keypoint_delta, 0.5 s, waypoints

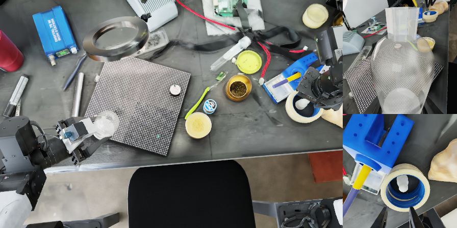R 358 725 244, 10 99 12, 85 -2 -53, 32. L -168 696 151, 77 38 51, 49 16 -86, 50. Camera 820, 0 97 26, 100 0 0

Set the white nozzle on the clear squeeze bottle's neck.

R516517489491497506493499529 L500500500497499506503501495
